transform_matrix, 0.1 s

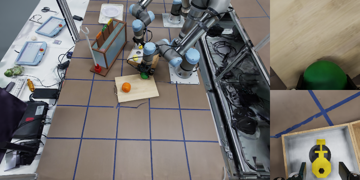R 383 106 55, -16 -30 -94, -88 47 0, 58. L 351 448 55, 0 0 -100, 93 -36 0, 65. Camera 457 1128 1017, -2 -49 -87, -100 -2 4
right matrix: -0.446 -0.881 -0.157 0.383 -0.828 0.473 -0.300 0.106 0.339 -0.003 -0.941 0.055; gripper: 0.058
left matrix: 0.365 0.931 0.004 0.351 0.931 -0.365 0.002 0.448 0.003 0.003 -1.000 0.055; gripper: 0.065

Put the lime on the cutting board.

right matrix: -0.443 -0.883 -0.158 0.383 -0.830 0.470 -0.302 0.105 0.341 -0.002 -0.940 0.043; gripper: 0.018
left matrix: 0.365 0.931 -0.005 0.351 0.931 -0.365 0.001 0.447 0.000 -0.005 -1.000 0.053; gripper: 0.087
